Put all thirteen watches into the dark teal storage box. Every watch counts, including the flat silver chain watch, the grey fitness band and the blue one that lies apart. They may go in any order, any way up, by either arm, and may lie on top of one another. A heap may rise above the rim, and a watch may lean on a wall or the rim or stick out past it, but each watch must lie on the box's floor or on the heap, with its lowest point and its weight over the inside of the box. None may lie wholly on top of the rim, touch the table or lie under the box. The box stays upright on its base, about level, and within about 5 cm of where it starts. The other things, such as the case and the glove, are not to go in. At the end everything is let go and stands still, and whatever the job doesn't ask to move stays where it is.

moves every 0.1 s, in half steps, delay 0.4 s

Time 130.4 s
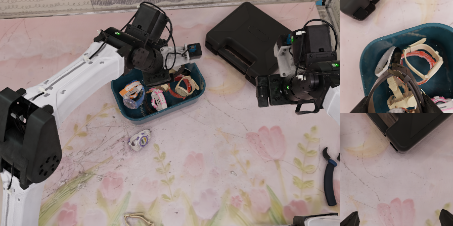C566 R563666339497590544599497512088 L499675363537586534518529406055

L507526520504494496513
L507526516504494496509
L505528514502494498500
L503530512
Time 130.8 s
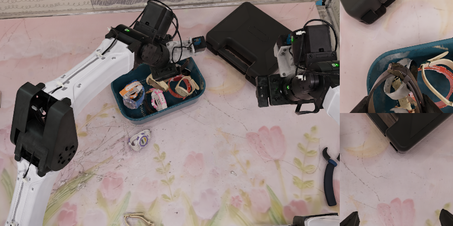C566 R563666339497590544599497512088 L503681371538585536523529407057

L503530510
L502530508
L500528506
L498522504
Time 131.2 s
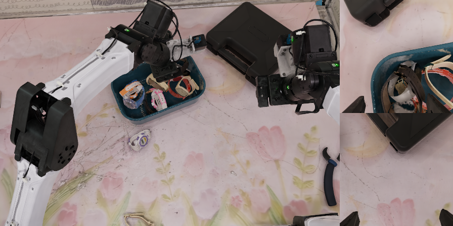C566 R563666339497590544599497512088 L503680372539584538524530408067

L498510502
L498496502
L500492500
L500492500
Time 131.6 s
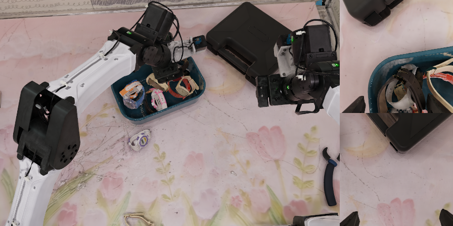C566 R563666339497590544599497512088 L504683373539584538526530408067

L500492498
L500492498
L500492498
L500492498
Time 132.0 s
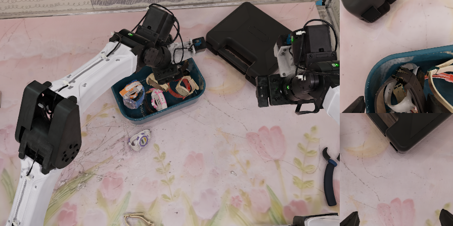C566 R563666339497590544599497512088 L504685374538584538526530408067

L500494498
L500494498
L500492498
L502474502504500498500
L504456504506500496500
L500418498510500493500
L496382492517500489500
L486382441512502493500
L475404392506504498500
L469444358495510510500
L479472346491518515500
L483488345491524521500
L474498338488530525500
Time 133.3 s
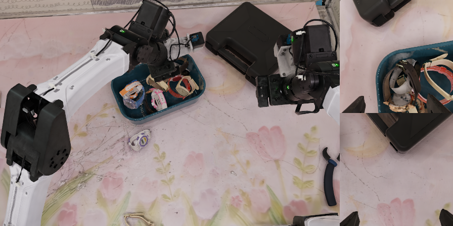C566 R563666339497590544599497512088 L500675368539583541527532409067

L466496336490534527500
L464492335490540527500
L462494335488544529500
L462498335486546529500
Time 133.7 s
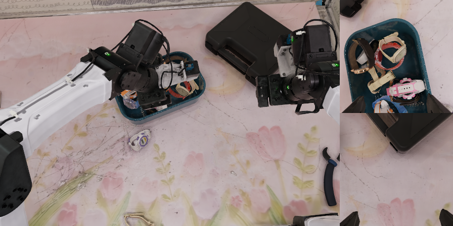C566 R563666339497590544599497512088 L496670344536588533517528406067

L458512333484546529500
L454522329482548529500
L452534331480546527500
L454540337480546525500
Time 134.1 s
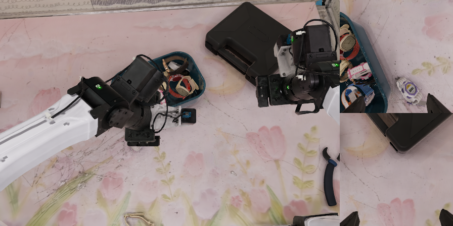C566 R563666339497590544599497512088 L492669321531592523498525403067

L457546351481542521500
L460548361481538517500
L470538394481534513500
L481526421481530509500
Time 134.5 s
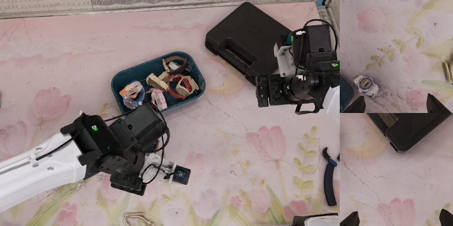C566 R563666339497590544599497512088 L487672294522597509472515405067

L491510455486518505500
L494504472490512503500
L495502480492508504500
L495502482494508504500
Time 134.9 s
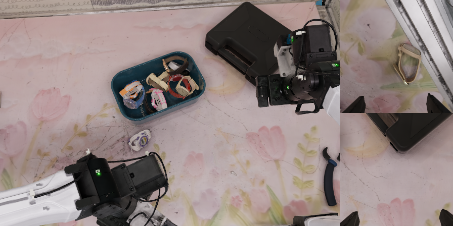C566 R563666339497590544599497512088 L480681271512599496450503413067

L493502484494508504500
L493502484494506504500
L493502486494504504500
L495502490496504504500
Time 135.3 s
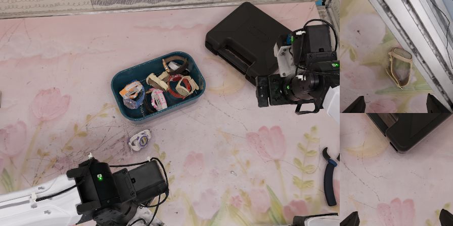C566 R563666339497590544599497512088 L480681269512599494447501415067

L496502494
L498502498
hold
hold
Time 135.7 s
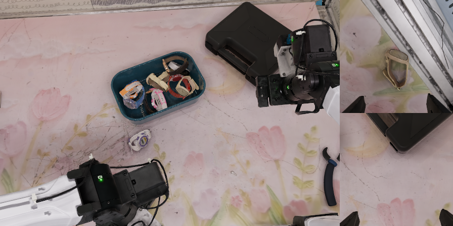C566 R563666339497590544599497512088 L480681267511599492445499416067

hold
hold
hold
hold
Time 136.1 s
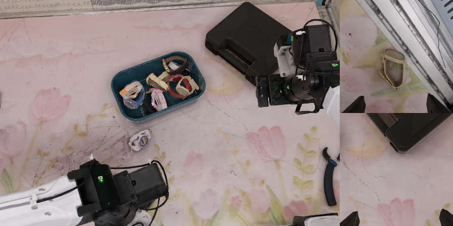C566 R563666339497590544599497512088 L480681267510599491444498417067

L522512503502502492500
L544528507505504486500
L550556503505508486500
L546576499505508488500
L528578496502506494500
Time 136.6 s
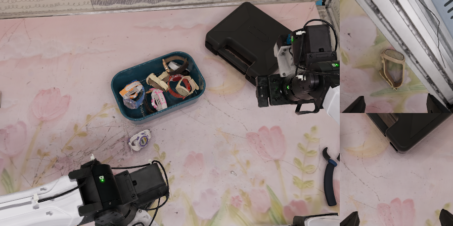C566 R563666339497590544599497512088 L480681266510599490444497417067

L518568495502504496500
L510548499500500496500
L502536496500500500500
L502520500500500498495
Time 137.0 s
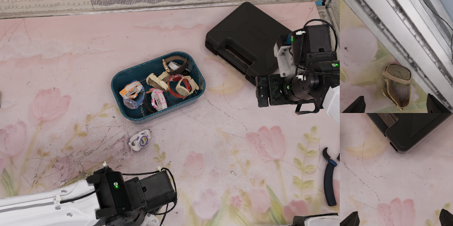C566 R563666339497590544599497512088 L484691266510599490441498419067

L502510500500500498495
L504504500500498498492
L502502500500498498492
L502502500500498498492
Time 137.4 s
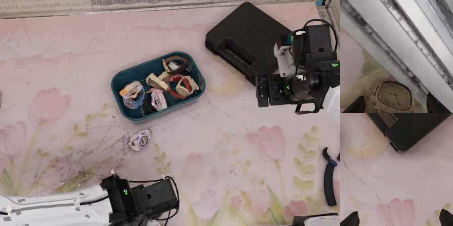C566 R563666339497590544599497512088 L484699264509599490440497420066

L502502500500498498492
L502502500500500498492
L500502500500500500492
L500500500500500500492
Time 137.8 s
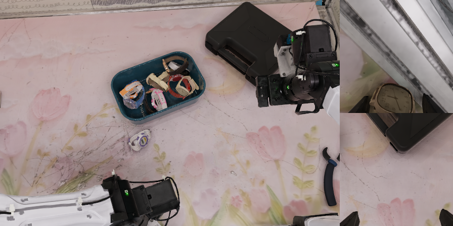C566 R563666339497590544599497512088 L484699264509599490440497420056

L500500500500500500492
L500500500500500500492
L500500500500500500492
L498500500500500500492
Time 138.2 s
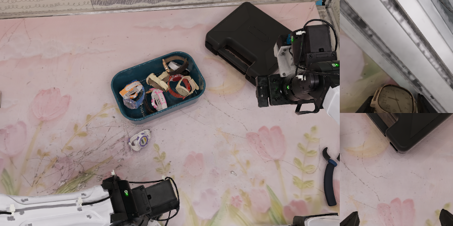C566 R563666339497590544599497512088 L484700264510599490440498420045

L498500500500500500495
L500500500500500500495
L480478493498500508506
L461454486495500518500
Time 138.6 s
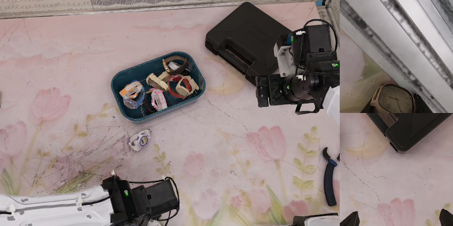C566 R563666339497590544599497512088 L484700264510599490440498420038

L464414498495500516500
L481376515498500508500
L512382541502498492500
L519408553505498486500
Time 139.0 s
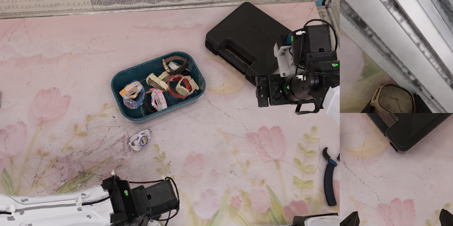C566 R563666339497590544599497512088 L483699264508599489440496420038

L504452538502500494500
L497474518
L498482506
L502484506
